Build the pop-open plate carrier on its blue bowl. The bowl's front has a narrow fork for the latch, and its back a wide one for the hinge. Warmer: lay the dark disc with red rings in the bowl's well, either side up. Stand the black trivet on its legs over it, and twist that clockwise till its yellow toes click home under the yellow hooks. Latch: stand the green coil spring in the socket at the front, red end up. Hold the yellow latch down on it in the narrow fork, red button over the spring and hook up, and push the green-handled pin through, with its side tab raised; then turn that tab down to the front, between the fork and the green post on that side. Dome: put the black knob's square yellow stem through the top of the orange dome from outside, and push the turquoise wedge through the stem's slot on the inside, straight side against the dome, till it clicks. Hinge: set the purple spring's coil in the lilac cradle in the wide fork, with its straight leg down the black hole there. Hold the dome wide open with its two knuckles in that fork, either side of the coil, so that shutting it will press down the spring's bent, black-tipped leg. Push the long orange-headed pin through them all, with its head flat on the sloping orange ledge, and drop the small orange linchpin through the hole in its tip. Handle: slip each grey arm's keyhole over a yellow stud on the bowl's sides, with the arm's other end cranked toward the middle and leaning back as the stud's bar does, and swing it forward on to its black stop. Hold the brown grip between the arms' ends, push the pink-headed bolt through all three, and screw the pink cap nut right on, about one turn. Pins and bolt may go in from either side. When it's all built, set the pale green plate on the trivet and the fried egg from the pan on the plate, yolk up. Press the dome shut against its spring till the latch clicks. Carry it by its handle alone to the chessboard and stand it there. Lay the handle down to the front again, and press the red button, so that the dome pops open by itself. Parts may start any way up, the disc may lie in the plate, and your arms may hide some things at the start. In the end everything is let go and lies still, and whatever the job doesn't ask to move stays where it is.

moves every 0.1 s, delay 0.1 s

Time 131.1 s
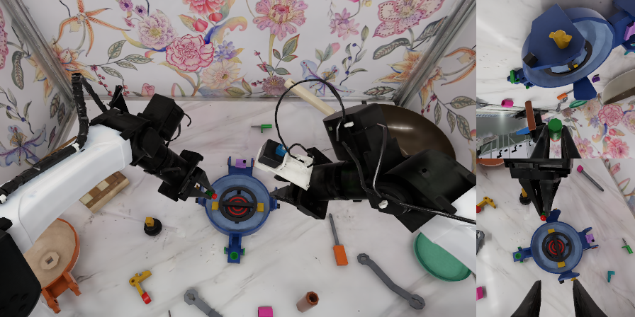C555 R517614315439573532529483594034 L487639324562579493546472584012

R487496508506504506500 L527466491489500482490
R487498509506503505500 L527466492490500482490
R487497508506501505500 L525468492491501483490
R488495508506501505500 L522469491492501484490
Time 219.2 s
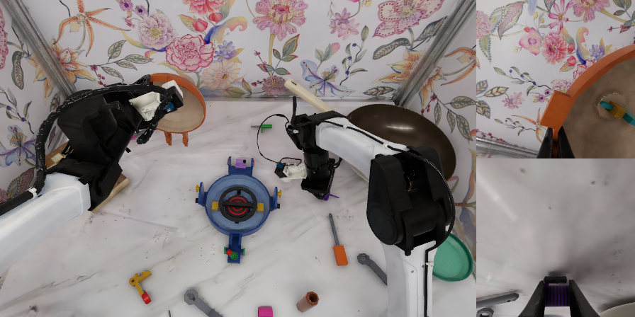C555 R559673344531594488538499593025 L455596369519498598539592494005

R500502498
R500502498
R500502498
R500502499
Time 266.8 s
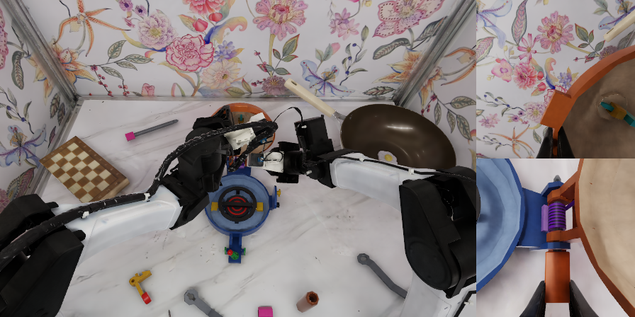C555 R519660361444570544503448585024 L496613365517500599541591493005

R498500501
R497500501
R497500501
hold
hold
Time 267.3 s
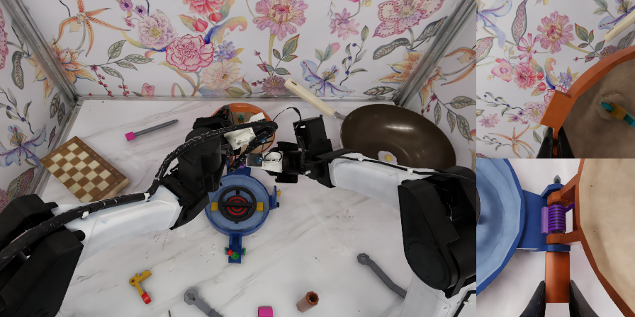C555 R518660361444570544502448585024 L496613365517500599541591493005

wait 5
L500500500500499501516
L500500500500499501516
L500500500500499500513
R504500502 L500495501
R505500502 L501495500
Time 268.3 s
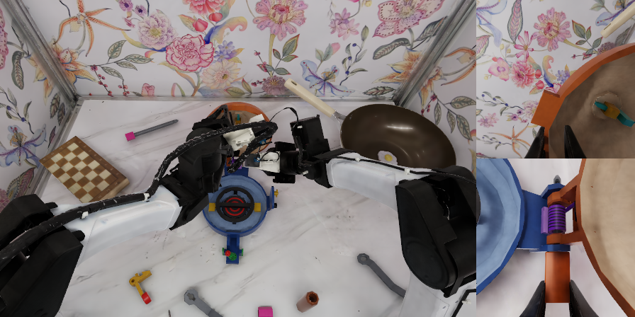C555 R517660360444570544502448585024 L496614365516502599539592492019

R505500502 L501495500
R505500502 L501495500
R504500502 L501495501
R504500502 L502495498
R504500502 L503495495502501499500
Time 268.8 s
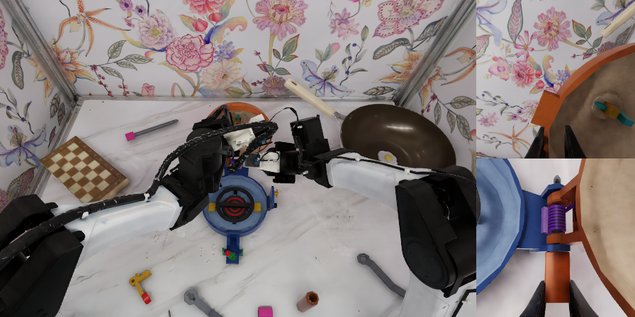C555 R517660360444570544502448585024 L496614365516502599539592492019

R504501502 L503495493
R503500502 L501496492
R503500502 L500496490501501499514
R503500502 L499496489501501499514
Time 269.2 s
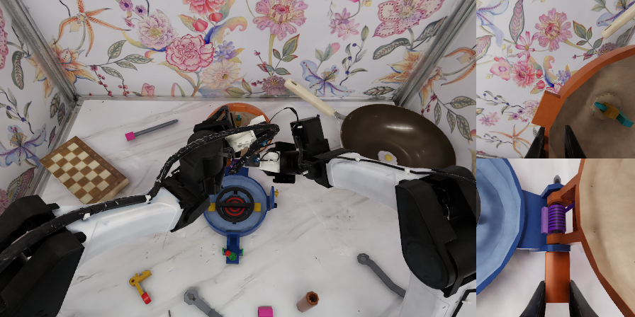C555 R517660360444570544502448586024 L496614364516501599539592493022

R503500501 L498493488501501499508
R502500501 L497490488
L496490488
L496490488
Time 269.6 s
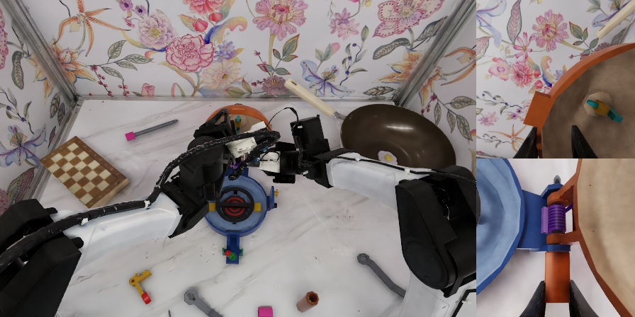C555 R517660360444570544502448586024 L497616361517502599539592491033

L495491487
L495490487
L495492486501500500500
L494493486500501501500
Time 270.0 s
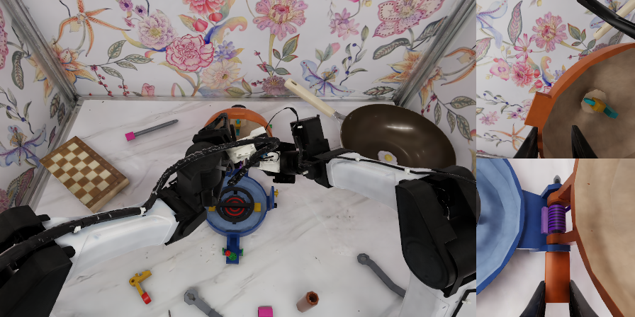C555 R517660360443570544502448586024 L496616357518503598538592491033

L493495485499502503500
L492497485498503504500
L492499484497504506500
L493501482496506507500
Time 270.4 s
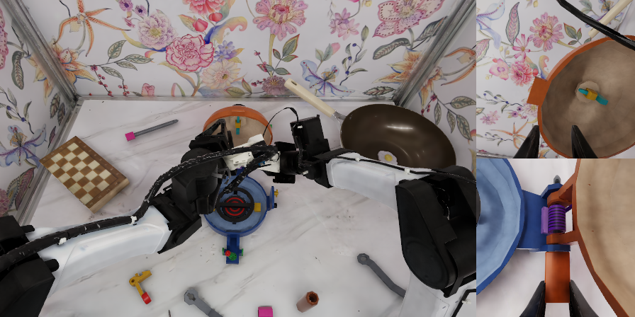C555 R517660360443570544502448586024 L495617354519505598535593488033

L493503478495507509500
L493505474494509510500
L491509468492511514500
L490513464490512516500
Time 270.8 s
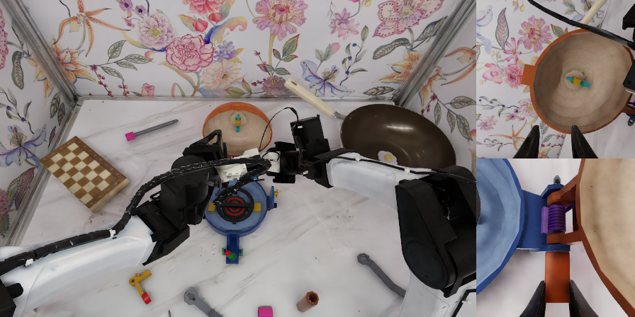C555 R517660360443570544502448586024 L493619347525513596525595480033

L489517460489514518500
L490521458488515520500
L489526457487515521500
L489528456486515522500
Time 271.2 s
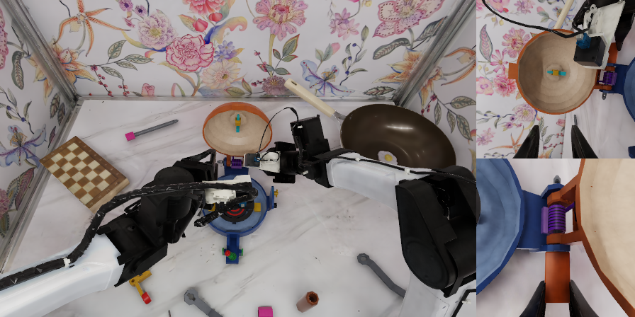C555 R517660360443570544502448586024 L489624333534530589504594467033

L488529456485515522500
L487529455485515523500
L485530454485515523500
L484531453485515523500
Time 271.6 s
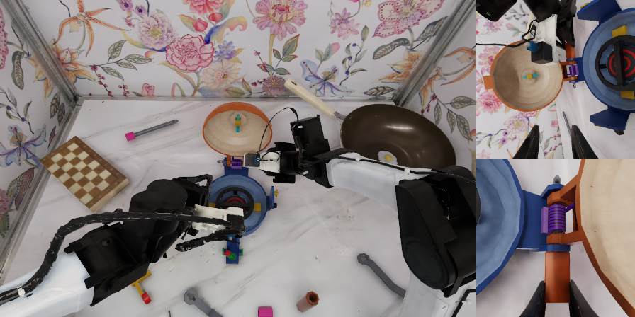C555 R517660360443570544502448586024 L487629322538546580483589458033

L483530454485515523500
L483529454485515522500
L483527453485514522500
L483524453486514521500
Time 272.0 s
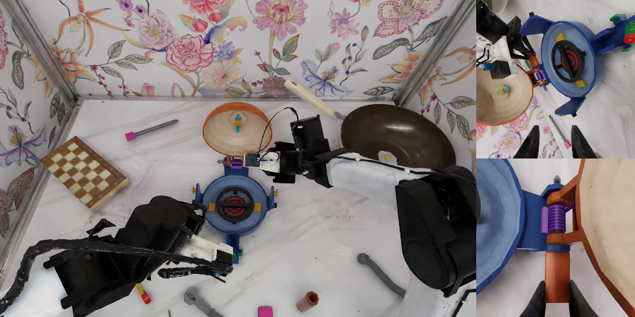C555 R517660360443570544502448586024 L483638308537565567458576450033

L482520454487514521500
L482517456487514520500
L482515457487514520500
L482515456487513519500
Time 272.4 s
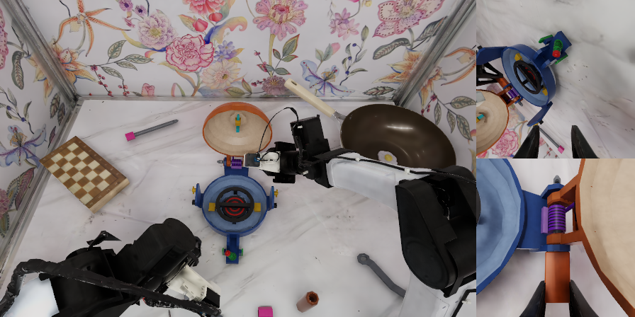C555 R517660360443570544502448586024 L479647293529582550433555450033

L481516456486513520500
L480517455486513520500
L483511469490508515500
L483511469490508515500
